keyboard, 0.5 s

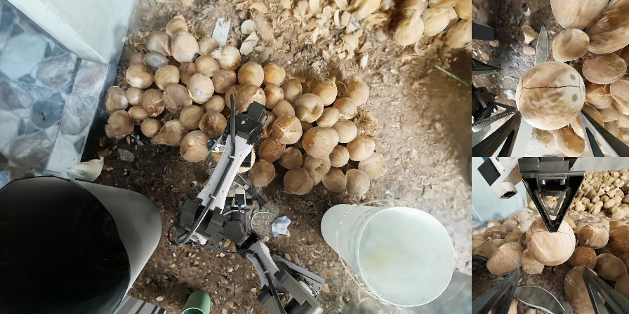R 15 816 -13, 4 18 98, 100 0 -4, 91. L 23 776 90, -1 99 -14, 5 14 99, 82. Camera 1045, 0 100 10, 100 0 0

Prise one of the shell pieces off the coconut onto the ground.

R> a1 L> x16
